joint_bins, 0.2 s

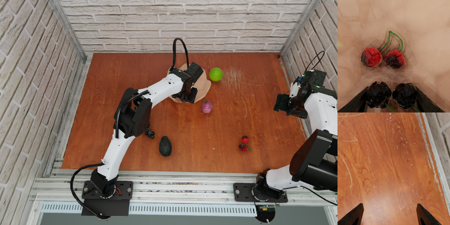R joints -23 83 64 -47 -2 -2, 314 -430 134, 37 -14 -92, -34 -94 0, 70. L joints -39 136 114 -50 -9 -19, 434 -17 48, 35 -8 -93, -31 -95 -3, 58. Camera -131 34 862, 50 3 -86, 2 -100 -2

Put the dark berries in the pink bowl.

128 128 128 128 128 128 194 128 129 129 128 127 128 156
